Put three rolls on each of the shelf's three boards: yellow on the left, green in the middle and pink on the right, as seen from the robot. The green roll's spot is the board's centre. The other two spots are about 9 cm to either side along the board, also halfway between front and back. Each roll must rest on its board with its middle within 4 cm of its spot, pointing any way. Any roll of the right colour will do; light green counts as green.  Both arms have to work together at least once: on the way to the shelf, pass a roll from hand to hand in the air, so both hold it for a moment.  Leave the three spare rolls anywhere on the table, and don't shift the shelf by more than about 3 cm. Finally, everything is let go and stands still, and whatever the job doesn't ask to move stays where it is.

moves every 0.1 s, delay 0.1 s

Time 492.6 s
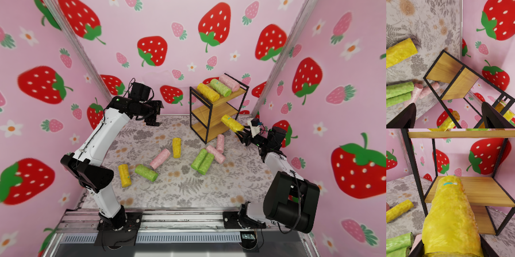C550 R567637369437517575577501564047 L461622378532576556510438578082

R501501497 L501507503
R501502497 L501507503
R501502497 L501507502
R501502497 L501507503
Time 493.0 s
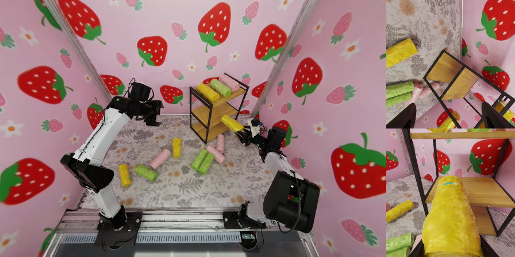C550 R567637369436517575576501565046 L461622378532576556510438578082

R501502497 L501507503
R501502497 L501507502
R501502497 L501507502
R501502497 L501507502
R500502497 L501507503
R499502498 L501507502
R499502499 L501507503
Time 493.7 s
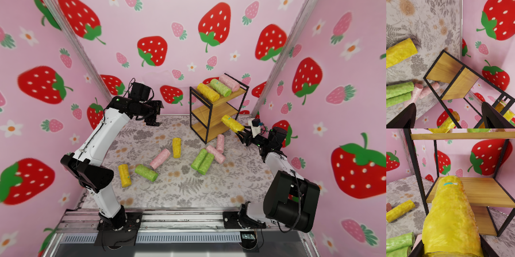C550 R567637368435516574576502565046 L461622378532576556510438578082

R499502499 L501507503
R500502499 L501507503
L501507503
L501507502
L500506502
L500504502
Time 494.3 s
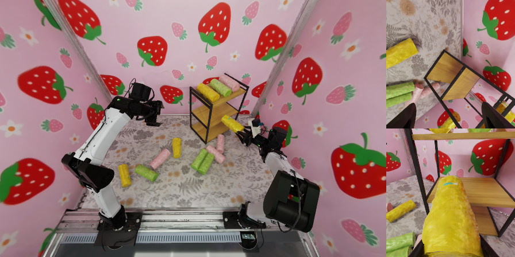C550 R567637368435516574575502566046 L461622378533577555511439579082

L500503501
L500503501
L500503501
R495504506499501500490 L500503501
R490506512 L500503501
R479509525499503499490 L500503501
R470509536501504498490 L500503501
R462507546503506499490 L501503501
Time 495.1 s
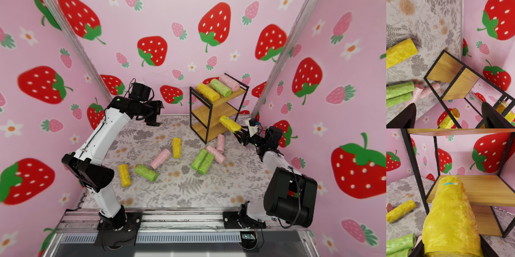C550 R561641373434518572574505567046 L461622379533577555511439578082

R461503552505508499490 L500503500
R462500554505509500490 L500502500
R464497554506510500490
R470495548506509500490
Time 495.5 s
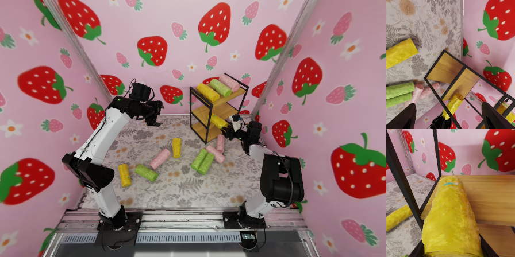C550 R545647387434519573575506566046 L461623379533577555511439579082

R475496542506508500490
R482496533505507500490
R486496527505507500490
R489498521504506500490
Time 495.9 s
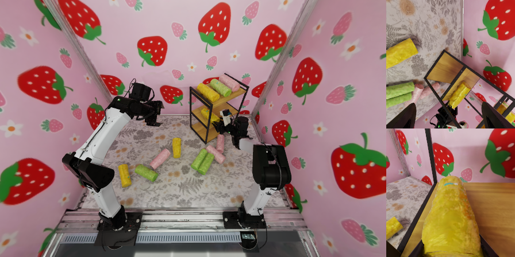C550 R537648397436518575576504564046 L461623379533577555511439579082

R490499517503505500490
R492500514502504500490
R494501512502504500490
R496501509502503500528
